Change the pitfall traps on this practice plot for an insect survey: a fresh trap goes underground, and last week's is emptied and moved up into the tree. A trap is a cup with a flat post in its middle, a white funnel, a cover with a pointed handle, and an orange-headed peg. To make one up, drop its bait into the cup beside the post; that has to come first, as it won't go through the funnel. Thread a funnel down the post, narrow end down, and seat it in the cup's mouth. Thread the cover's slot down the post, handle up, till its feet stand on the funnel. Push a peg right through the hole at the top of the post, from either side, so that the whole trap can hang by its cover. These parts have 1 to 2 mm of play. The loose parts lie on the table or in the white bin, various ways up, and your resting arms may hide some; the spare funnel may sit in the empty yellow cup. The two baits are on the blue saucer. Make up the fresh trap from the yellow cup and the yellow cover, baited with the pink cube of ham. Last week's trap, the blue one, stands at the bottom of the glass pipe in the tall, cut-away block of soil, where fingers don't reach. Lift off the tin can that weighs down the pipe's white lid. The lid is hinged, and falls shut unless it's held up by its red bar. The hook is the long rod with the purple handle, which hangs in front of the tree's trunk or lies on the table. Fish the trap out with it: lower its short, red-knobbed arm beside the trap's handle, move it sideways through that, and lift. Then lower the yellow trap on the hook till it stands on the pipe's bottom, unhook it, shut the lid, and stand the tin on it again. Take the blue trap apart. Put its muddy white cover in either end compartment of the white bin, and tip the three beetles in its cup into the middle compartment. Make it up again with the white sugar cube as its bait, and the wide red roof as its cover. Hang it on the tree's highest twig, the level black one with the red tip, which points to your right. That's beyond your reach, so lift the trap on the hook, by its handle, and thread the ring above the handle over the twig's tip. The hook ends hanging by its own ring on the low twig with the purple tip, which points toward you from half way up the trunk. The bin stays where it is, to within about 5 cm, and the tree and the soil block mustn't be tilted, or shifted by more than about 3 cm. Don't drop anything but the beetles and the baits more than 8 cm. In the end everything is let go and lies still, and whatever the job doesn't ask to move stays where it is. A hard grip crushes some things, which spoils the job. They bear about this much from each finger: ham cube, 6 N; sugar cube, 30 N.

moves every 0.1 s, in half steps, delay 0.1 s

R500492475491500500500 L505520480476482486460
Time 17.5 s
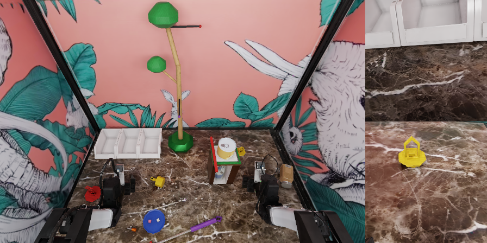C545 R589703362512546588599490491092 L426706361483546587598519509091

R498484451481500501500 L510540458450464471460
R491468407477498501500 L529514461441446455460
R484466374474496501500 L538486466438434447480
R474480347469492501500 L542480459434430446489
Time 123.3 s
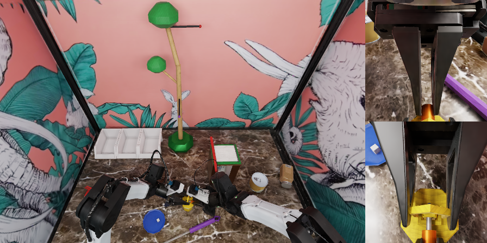C545 R512704328428567519524499597011 L509702329594522473472500404029

R485492503501496510490 L500502504
R487490502501498507490 L500500504
R490490501501498507490 L500500504
R490490501501498507490 L500500504
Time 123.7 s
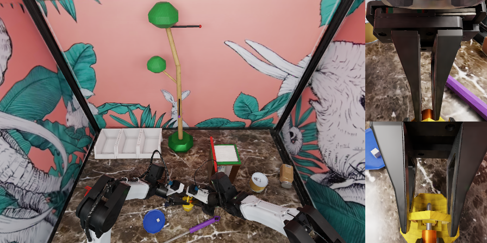C545 R511704328426565519524500597011 L509702329594522473472500404029

R490490501502498505490
R490490501502496505490
R490492501502496505490 L500500504
R490492501502496505490
R490490501502496505490
R492490502502496505490
R492492502502496505490
R492492502502496505490
R490492501502496505490
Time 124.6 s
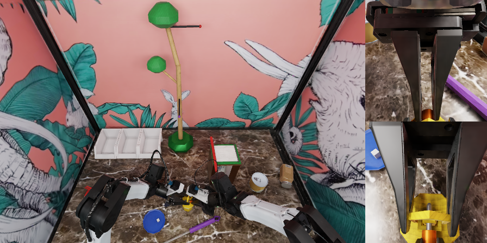C545 R511704328426565519525500597011 L509702329594522473472500404029

R492492502502498504528
R492492502502498504528
R495494504502498504521 L500500504
R507500516504506498500
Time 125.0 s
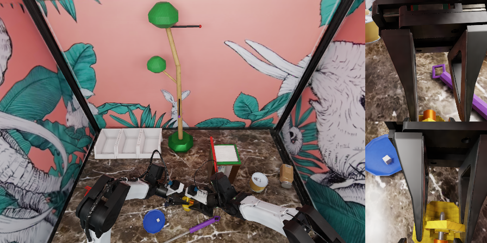C545 R508702326422561514519501598037 L509702329594522473473500404029

R518510517500510491500
R516510516500510491500
R523500508499508490500
R530488501497506489500
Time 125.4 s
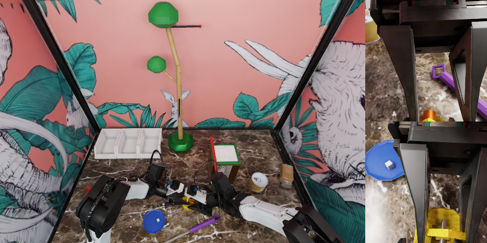C545 R507702326421560514519501598038 L509702329594522473473500404029

R545472493497506489500
R557456484498502492500
R565450486502502497500
R566454485502500497500
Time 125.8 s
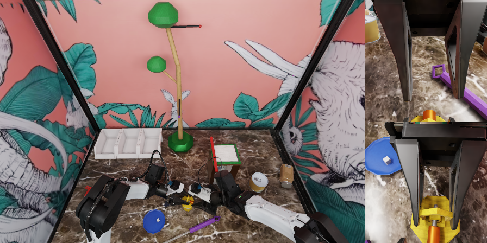C545 R513697327423562518523500597038 L509702329594522473473500404029

R543476481
R524492477495496497500
R510502478493494496500
R506500481495496497500
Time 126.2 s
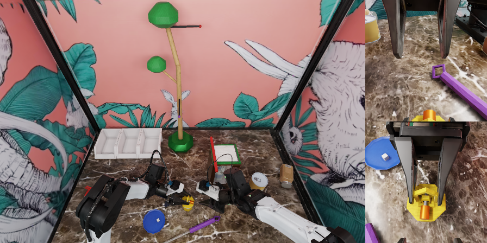C545 R519693327424562520524498597038 L509702329594522473473500404029

R504498484
R505496487
R504494489
R502494492
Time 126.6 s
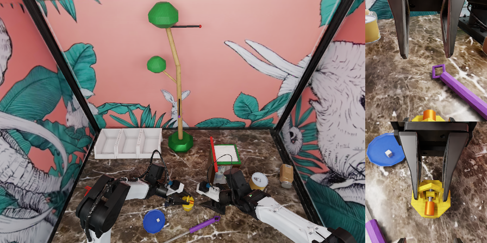C545 R520693326425563518523500597038 L509702329594522473473500404029

R500498496
hold
hold
hold
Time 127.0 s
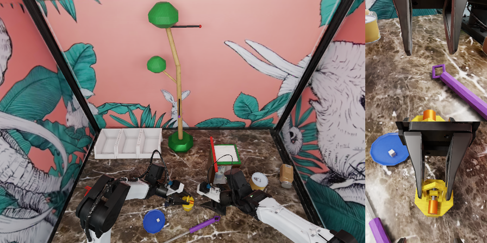C545 R520693325424563517523500597038 L509702329594522473473500404029

R508514482500492475500 L501500503502500501530
R516530461499482449500 L501500503500500500530
R517530450506474425500 L501500503501502498525
R518532444509470411500 L499478502503504490500
R517546441510468405500 L500466504505506487500
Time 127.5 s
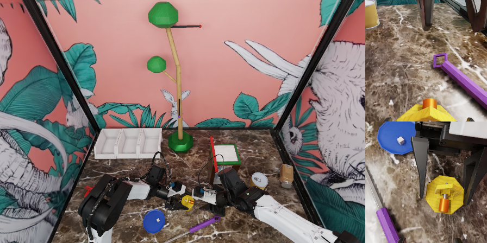C545 R518691320436575513511493599038 L509707329593528475475496403058

R519554442511468400500 L501464503505506487500
R515566442511466403500 L485464498502508488500
R511568444514464407500 L468466491500508488500
R506564453512468422500 L446458494498506492500
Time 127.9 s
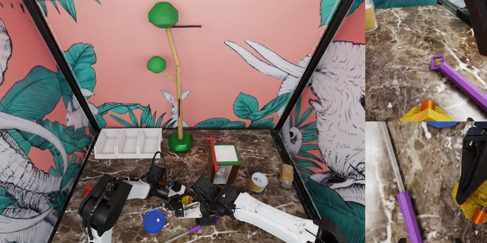C545 R513694311464593508488487598038 L509706329593526473473497404058

R500558459511472435500 L432450491497506494500
R511538481509486457500 L435434509501502494500
R519524495507494472500 L442426522501500494500
R527514506505500480500 L463444509498500495500
